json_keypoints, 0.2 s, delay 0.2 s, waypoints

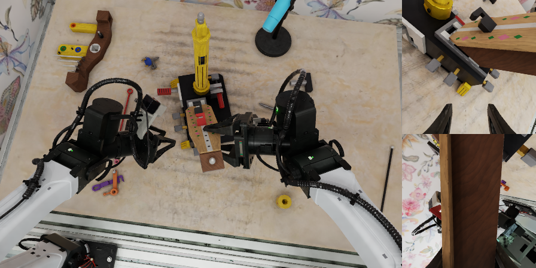R 299 3 191, -1 94 -33, -75 -23 -62, 45. L 307 111 102, 35 -68 -65, -56 -70 43, 42. Camera 159 1 764, 25 4 -97, 13 -99 -1
{"right": {"points": [299.6, -110.5, 230.6, 322.9, 10.1, 211.0, 274.2, -4.6, 170.5]}, "left": {"points": [265.1, 192.5, 179.1, 289.6, 89.4, 115.0, 324.4, 132.7, 88.2]}}

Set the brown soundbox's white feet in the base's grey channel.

{"right": {"points": [306.1, -107.7, 228.5, 311.5, 7.9, 195.2, 296.9, 3.1, 182.3]}, "left": {"points": [264.7, 192.6, 179.4, 289.4, 89.7, 115.1, 323.6, 132.8, 88.4]}}
